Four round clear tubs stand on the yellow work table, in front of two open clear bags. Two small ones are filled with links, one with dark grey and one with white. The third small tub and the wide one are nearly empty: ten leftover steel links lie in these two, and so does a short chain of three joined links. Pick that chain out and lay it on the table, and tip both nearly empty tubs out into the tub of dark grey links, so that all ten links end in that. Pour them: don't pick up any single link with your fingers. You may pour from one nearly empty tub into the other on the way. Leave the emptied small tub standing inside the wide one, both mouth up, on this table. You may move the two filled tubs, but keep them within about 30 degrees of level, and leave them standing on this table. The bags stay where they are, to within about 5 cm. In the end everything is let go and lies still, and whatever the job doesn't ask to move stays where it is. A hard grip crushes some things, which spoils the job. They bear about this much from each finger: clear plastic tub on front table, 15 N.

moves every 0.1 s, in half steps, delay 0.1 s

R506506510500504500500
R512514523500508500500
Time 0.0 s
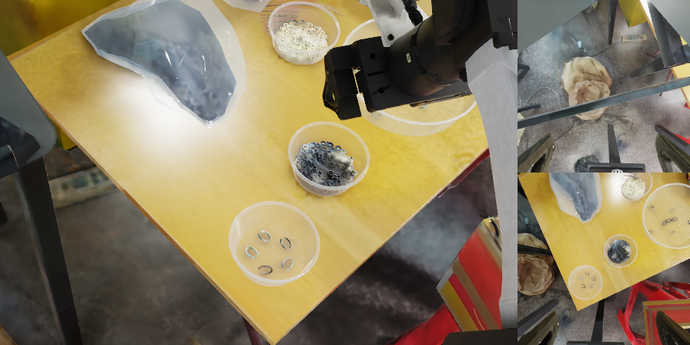C556 R544635368484589543594501533093 L429634328484589543594500533093

R523526541497514501500
R532534557497518501500
R542546576497526501500
R549552592499532502500
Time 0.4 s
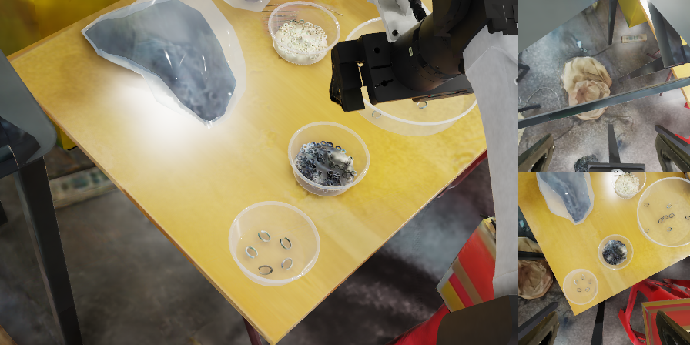C556 R548641375486590541597503526093 L429634328484589543594500533093

R554560604499536502460
R559562611499540502460
R561564612500544500460
R562562611500546500473
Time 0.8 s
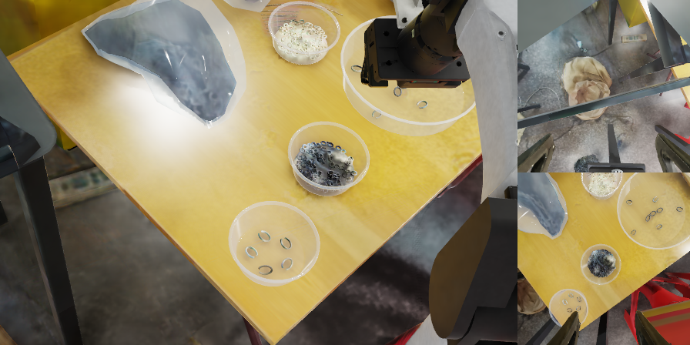C556 R556654390493592538600505508045 L429634328484589543594500533093

R562556613503548499482
R564548614505550498495
R565552613505552498500
R564558610503556499500
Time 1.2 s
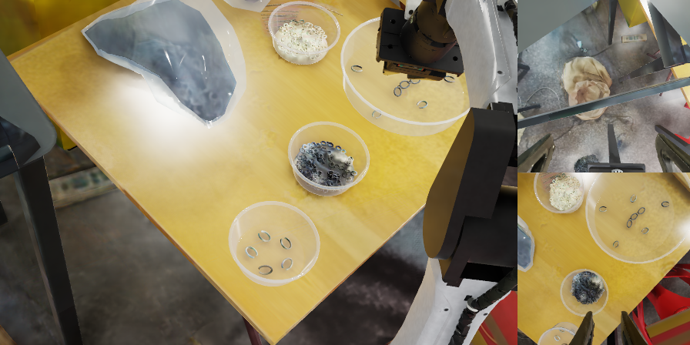C556 R565666406501594535599505485028 L429634328484589543594500533093

R565564605501558498500
R564568603500562500500
R563572593498564499500
R561574587497566498500
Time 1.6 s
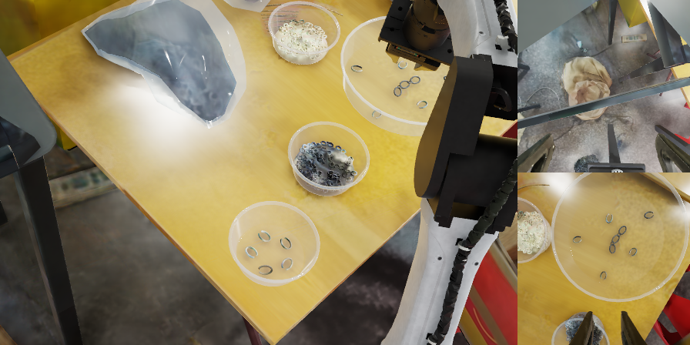C556 R573680422509595531591505459028 L429634328484589543594500533093

R554570567494562499500
R546566549491558500500
R536550522489548499500
R528538507489540499500
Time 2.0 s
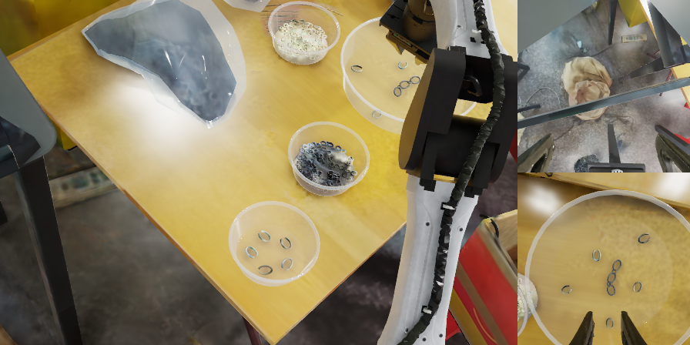C556 R580691436517595528577505436028 L429634328484589543594500533093

R520522488488526498500
R515510481490518497500
R512506479490510497500
R511504481491508495500
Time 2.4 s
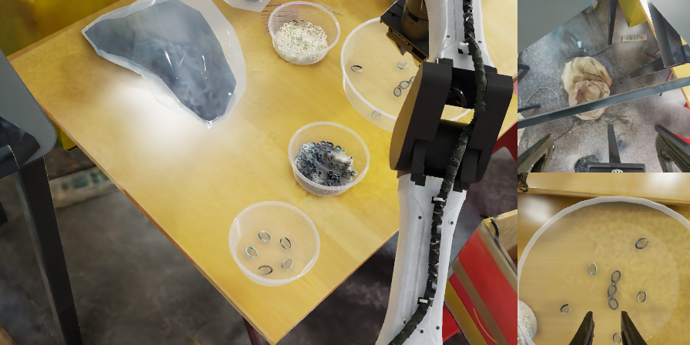C556 R581693436518595524571504430028 L429634328484589543594500533093

R510502483493506496500
R510500487493504496500
R509500492495504497500
R507502495
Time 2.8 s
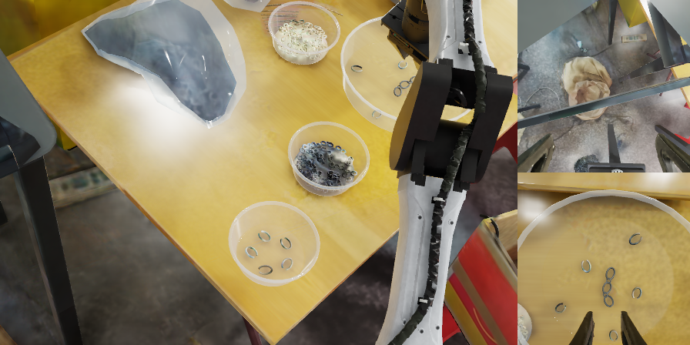C556 R581693435520595522570502428028 L429634328484589543594500533093

R504508493
R500510496
R498510499
R497506501
